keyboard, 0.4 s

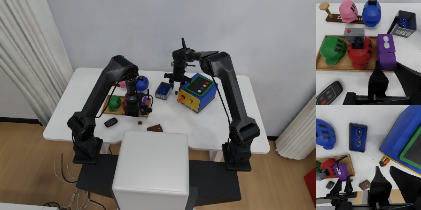R 102 836 880, -3 100 5, 97 4 -25, 33. L -96 933 807, 9 73 67, 99 -3 -11, 40. Camera 983, 0 74 67, 100 0 0

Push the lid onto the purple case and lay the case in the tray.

R> d1 f18 k1 l1 x1 L> d1 f10 i1 x7
